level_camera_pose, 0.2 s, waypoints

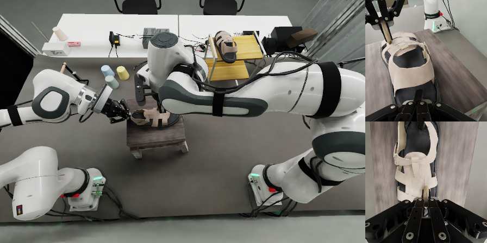R -92 590 321, -14 99 -2, -19 -1 98, 5. L -229 628 287, 77 62 -18, -25 3 -97, 1. Camera 932, 2 92 40, 100 -2 0
R477647330486599498481499598005 L443657322577562482475503403001

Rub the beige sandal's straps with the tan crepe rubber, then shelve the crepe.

R468647330485599496482501598000 L442664322573565481475500403000
